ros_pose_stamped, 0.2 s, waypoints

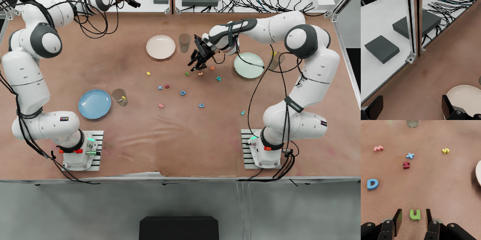R 472 -116 70, -26 66 -70, 93 37 0, 41. L 807 215 262, 42 -53 -74, -78 -63 0, 89. Camera -276 -23 1193, 33 -2 -94, -2 -100 1
right_pose: {position: {x: 0.4719, y: -0.1164, z: 0.0697}, orientation: {x: -0.519, y: -0.763, z: -0.215, w: 0.320}}
right_gripper: {position: 0.0408}
left_pose: {position: {x: 0.8071, y: 0.2150, z: 0.2616}, orientation: {x: 0.841, y: -0.401, z: 0.327, w: 0.157}}
left_gripper: {position: 0.0888}

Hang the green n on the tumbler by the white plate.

right_pose: {position: {x: 0.4650, y: -0.1013, z: 0.0378}, orientation: {x: -0.519, y: -0.764, z: -0.215, w: 0.319}}
right_gripper: {position: 0.0399}
left_pose: {position: {x: 0.8060, y: 0.2150, z: 0.2599}, orientation: {x: 0.839, y: -0.406, z: 0.326, w: 0.159}}
